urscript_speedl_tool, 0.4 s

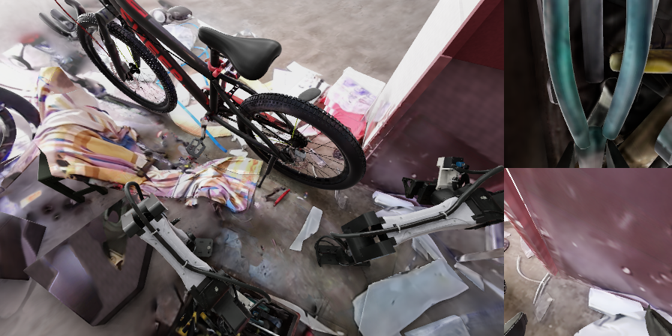R 535 607 312, 8 56 83, 100 -1 -9, 92. L -71 824 -2, 12 99 -5, -43 0 -90, 24. Camera 916, 0 86 51, 100 0 0

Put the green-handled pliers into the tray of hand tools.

speedl(in_tool([0.000, 0.000, 0.000, 0.00, 0.00, 0.00]), a=5) # right
rq_move(0) # right
speedl(in_tool([-0.002, 0.001, 0.002, 0.00, 0.00, -0.01]), a=5) # left
rq_move(146) # left
